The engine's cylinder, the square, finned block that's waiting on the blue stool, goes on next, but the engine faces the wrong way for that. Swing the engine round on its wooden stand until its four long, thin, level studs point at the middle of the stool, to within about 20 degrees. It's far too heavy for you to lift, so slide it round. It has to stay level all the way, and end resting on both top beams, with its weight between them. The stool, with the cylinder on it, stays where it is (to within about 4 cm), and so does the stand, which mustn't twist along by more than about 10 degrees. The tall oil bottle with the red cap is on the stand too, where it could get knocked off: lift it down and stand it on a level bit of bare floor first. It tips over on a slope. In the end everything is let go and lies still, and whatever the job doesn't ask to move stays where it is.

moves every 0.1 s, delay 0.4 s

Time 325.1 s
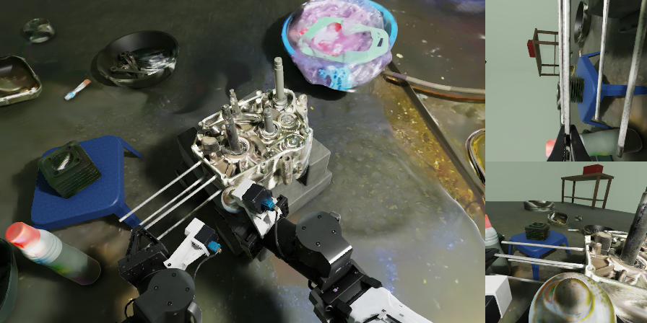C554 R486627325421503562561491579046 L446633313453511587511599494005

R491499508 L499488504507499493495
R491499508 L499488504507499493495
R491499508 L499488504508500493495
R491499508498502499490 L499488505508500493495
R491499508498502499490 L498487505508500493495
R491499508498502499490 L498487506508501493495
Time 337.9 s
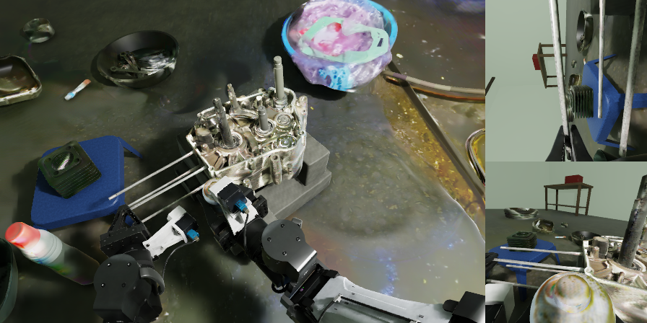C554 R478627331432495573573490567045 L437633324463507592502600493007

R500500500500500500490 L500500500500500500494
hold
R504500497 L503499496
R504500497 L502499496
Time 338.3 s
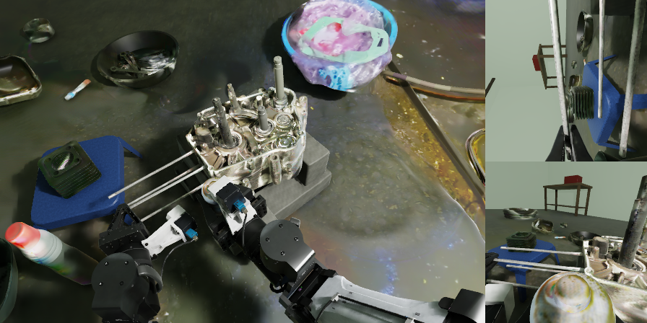C554 R478627331433495574574490567045 L437633324463507593502600493007

R504500498 L501500496
R502501498 L500501497
R501501499 L500502497
L499502497
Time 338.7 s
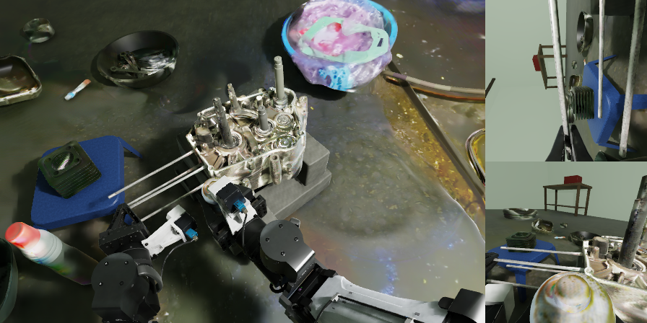C554 R479627331433495574574491567045 L437632324463507593501600493007

R500501500 L499500497
R499500501 L499499498500499498494
R498500503 L499497499501499497494
R497500504499501499490 L498496499501499497494
R496500506 L498495500501499496494
R496500507 L498493501502500496494
R495500508 L499492502502500495494
R494500510499502498490 L499491502503500495494
R494499511 L499489503503500495494
R493499512498502498490 L499487503504500495494
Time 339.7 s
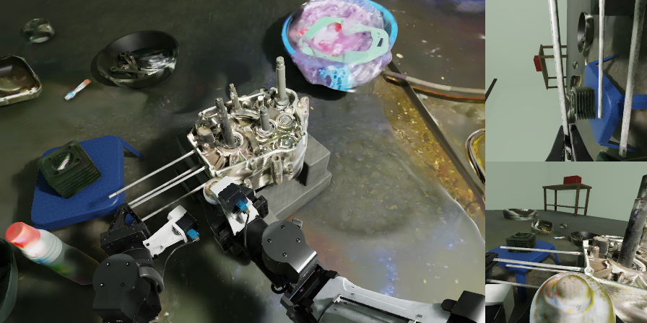C554 R479627331433495574574491567045 L437632324463507593501600493007

R493500512498502498490 L498487504504500495494
R493499512 L499487504505500495494
R494499512 L499486504506500496494
R494499512 L500486504506501496494
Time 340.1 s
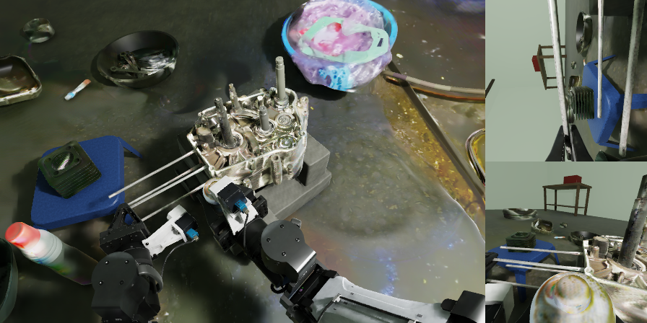C554 R478627331433495574574491567045 L437632324464509593501600491007

R494499512 L499485504506501496494
R494499512499503500490 L499485505506501496494
R493499513 L499485505507501496494
R493499513 L499485505507501497494
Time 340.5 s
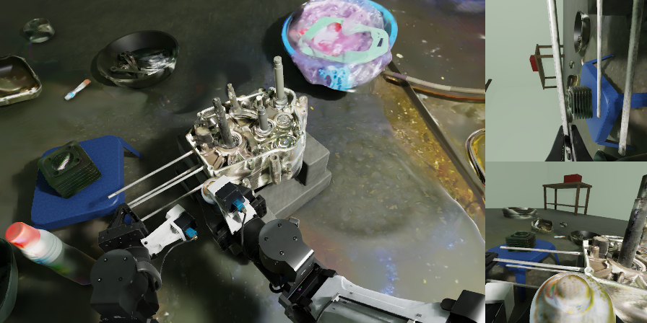C554 R478627331433496574574490567045 L437633325463510592502599490007

R493499513 L499485505507501497494
R493499513 L499485506507501497494
R493499513 L499485506507501497494
R493499513 L498485506507501497493
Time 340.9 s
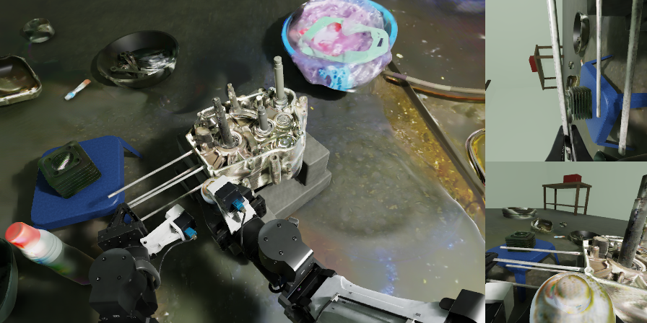C554 R478627331433496574574490566045 L436633325464511593503599489007

R493499513 L499485506507501497494
R493499513 L499485506507501497493
R493499513 L499485506507501497493
R493499513 L498485506507501497493
